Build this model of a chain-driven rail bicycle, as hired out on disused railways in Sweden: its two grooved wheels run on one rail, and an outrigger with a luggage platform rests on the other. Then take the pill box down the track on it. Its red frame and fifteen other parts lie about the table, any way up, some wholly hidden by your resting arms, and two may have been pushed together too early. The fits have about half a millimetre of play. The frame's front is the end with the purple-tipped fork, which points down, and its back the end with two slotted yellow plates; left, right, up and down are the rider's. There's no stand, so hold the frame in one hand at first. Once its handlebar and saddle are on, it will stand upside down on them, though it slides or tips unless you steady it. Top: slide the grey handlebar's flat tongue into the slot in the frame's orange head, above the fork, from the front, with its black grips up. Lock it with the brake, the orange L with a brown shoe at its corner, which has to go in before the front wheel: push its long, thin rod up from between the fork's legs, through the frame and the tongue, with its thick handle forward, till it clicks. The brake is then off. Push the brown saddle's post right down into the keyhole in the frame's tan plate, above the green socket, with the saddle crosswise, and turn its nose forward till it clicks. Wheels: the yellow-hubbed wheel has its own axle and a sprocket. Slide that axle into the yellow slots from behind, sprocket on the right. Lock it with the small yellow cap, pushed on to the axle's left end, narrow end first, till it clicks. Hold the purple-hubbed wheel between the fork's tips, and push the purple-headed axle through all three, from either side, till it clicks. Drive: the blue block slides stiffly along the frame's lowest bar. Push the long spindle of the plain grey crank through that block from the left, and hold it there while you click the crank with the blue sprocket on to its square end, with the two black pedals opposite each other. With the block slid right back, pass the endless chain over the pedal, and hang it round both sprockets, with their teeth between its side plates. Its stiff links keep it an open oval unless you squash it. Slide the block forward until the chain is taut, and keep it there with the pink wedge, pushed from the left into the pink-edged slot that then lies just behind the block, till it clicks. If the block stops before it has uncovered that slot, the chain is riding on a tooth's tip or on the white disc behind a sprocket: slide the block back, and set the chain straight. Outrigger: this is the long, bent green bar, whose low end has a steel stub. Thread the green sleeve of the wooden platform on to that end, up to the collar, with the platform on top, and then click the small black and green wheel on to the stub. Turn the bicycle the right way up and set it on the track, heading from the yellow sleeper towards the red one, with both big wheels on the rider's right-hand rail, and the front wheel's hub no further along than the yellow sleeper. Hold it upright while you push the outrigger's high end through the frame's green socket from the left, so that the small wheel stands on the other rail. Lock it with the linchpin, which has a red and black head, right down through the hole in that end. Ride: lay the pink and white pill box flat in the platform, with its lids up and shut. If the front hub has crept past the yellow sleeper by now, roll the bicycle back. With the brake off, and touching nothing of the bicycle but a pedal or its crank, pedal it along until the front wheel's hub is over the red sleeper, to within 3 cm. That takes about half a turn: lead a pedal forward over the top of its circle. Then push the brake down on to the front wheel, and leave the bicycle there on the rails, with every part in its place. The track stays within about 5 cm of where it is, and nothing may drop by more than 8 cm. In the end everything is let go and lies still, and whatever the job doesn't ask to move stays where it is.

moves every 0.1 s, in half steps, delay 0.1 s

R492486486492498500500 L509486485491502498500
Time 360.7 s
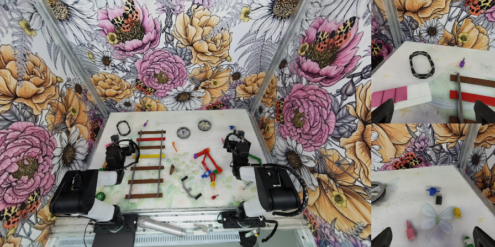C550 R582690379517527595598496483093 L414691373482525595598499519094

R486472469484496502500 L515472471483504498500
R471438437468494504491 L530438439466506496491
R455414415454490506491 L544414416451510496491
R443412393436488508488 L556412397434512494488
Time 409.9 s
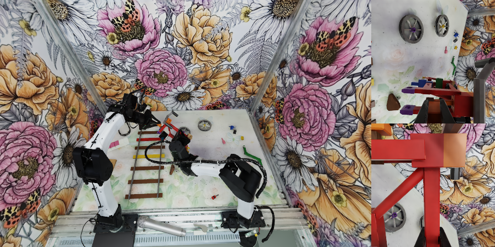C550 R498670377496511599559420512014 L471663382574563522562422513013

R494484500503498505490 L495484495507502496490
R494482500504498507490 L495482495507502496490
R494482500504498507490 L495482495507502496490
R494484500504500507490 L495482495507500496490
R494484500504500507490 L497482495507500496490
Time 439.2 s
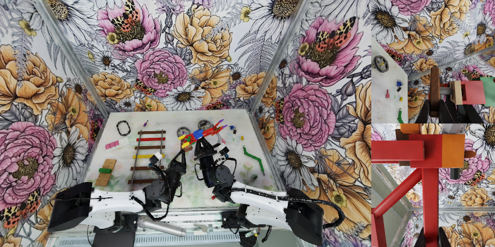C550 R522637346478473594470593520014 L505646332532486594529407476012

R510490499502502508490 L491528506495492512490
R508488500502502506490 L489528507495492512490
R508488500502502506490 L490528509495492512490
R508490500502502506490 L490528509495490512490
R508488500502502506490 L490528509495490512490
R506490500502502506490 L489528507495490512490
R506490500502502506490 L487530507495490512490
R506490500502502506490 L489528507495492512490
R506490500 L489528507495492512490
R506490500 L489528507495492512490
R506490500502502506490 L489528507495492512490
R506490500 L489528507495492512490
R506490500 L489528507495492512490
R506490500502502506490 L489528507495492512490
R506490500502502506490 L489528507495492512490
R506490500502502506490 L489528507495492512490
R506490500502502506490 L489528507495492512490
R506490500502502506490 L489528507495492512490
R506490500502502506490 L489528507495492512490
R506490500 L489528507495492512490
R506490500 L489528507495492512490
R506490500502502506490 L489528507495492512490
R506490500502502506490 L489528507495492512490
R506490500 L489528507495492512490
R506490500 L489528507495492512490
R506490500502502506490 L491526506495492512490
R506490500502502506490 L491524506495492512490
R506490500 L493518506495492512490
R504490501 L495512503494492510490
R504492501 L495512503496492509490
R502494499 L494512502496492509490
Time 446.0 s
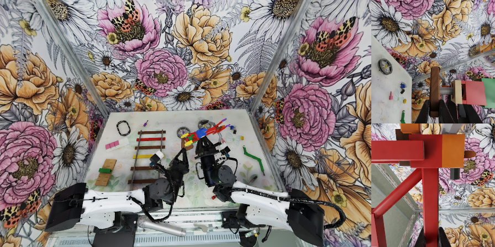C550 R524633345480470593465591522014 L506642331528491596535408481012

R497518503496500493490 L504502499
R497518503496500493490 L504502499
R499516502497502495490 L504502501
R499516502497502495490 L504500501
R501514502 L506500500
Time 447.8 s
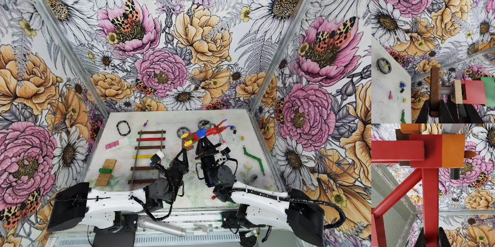C550 R524635346481472594467592521014 L506644332530489595534408479012

R483544505490498478490 L510466491505506488490
R477564508488498468490 L513444486508510483490
R471584509483498459490 L513420480511512480490
R473582509483498459490 L515416479509512477490
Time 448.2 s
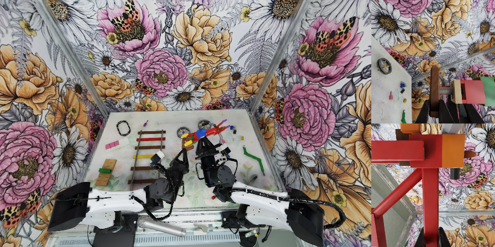C550 R524636346481472594467592521014 L506644332530489595535409479012

R475578508484498461490 L517412479503512472490
R475574508484498461490 L517412479506512476490
R473576509484498461490 L513414480511512479490
R473576507484496461490 L511420479508512475490
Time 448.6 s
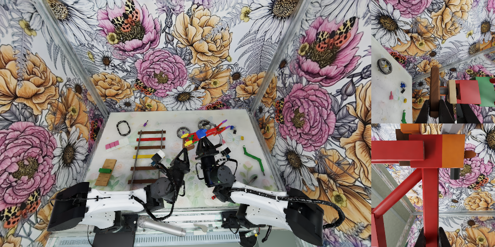C550 R525636346482472594467592521014 L507643332529490595536409480012

R473576507484496461490 L513422478503512472490
R475570507484496463490 L511422480506514467490
R473570507484496463490 L511420480511516464490
R473568507484496463490 L510418481512516468490
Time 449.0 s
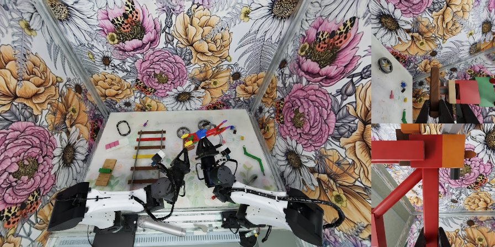C550 R525637346482472594467592521014 L507643332529491595535408481012

R473568507484496463490 L510418481514514474490
R480538503492496477490 L505444488510508483490
R487508499497496490490 L501468496506504492490
R491496498499496496490 L499480498505502495490
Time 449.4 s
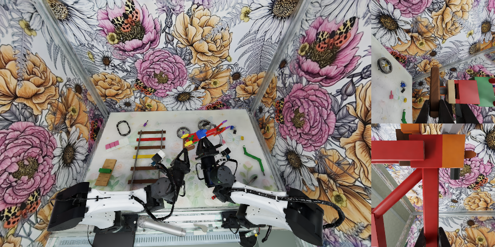C550 R525636346482472594467592521013 L507643332529491595536409480012

R493488496502496499490 L496492501502500499490
R493490498 L496492501
R493490498 L498490501
R493490498 L499490498
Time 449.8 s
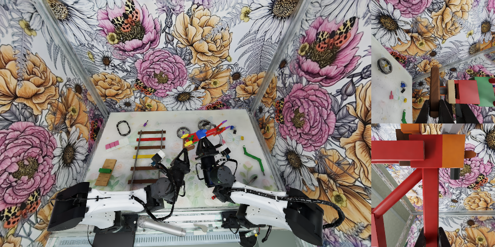C550 R525636346482472594467592521013 L507643332529491595536409480012

R493490498 L499490498
R493490498 L498490499
R493490498 L498490499
R493490498 L498490499
R493490498 L499490498
R493490498 L498492499
R493492498 L499492498
R495494497 L500494500
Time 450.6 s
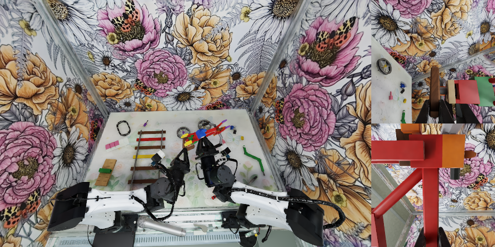C550 R525636346482472594468592521013 L507643332529490595535409480012

R495496497 L500496500
R495496497
R495496497
R498498499
hold
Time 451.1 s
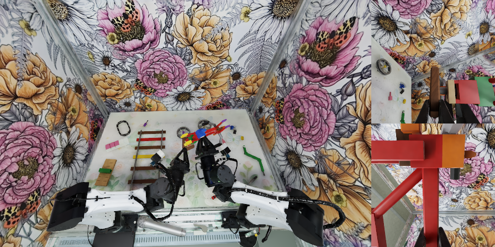C550 R524635346481472594468592521013 L507642332529490595535409479012

hold
L500498500498508501490
L501498502494514502490
L501498502489528505490
R500504500 L501502504485538504490
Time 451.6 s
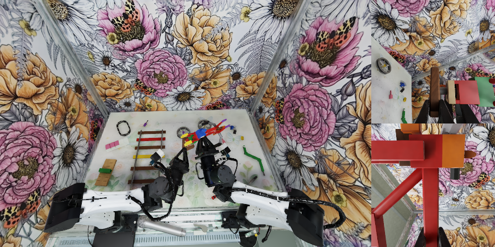C550 R524635346481471594467592522013 L506641331533491594536409479012

R498506501 L501504504481546505490
R498508501 L501506504479548506490
R498508501 L501506504479548506490
R499508502 L501506504479546506490
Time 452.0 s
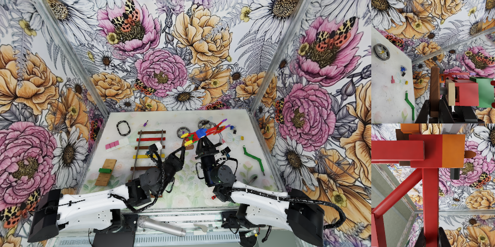C550 R524634346481471594467592522014 L505641332553500585536409478012

R501506502 L505504503479546507490
R504502501 L507498502480548509490
L507496502480548511490
R504500499 L507496502480548511490
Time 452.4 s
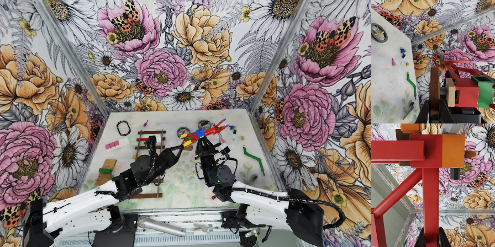C550 R524635346480472594468592521014 L504641333572511569535409479012

L506498500480548511490
R504500499 L507498502482548511490
R506500500 L509498504482548511490
R508500500 L509498504482550511490
